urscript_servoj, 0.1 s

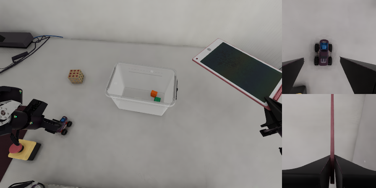R joints -45 77 30 47 -63 90, 332 -405 277, 95 30 0, 0 1 -100, 6. L joints 19 81 43 -40 9 31, 255 353 87, 27 -7 -96, -20 -98 1, 74. Camera 107 -37 635, 51 5 -86, 9 -100 0
servoj([-0.7934, 1.3424, 0.5299, 0.8171, -1.0954, 1.5749]) # right
rq_move(238) # right
servoj([0.3365, 1.4110, 0.7590, -0.6970, 0.1558, 0.5324]) # left
rq_move(44) # left

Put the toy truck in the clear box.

rq_move(255) # right
servoj([0.3275, 1.4256, 0.7392, -0.6585, 0.1488, 0.5314]) # left
rq_move(42) # left
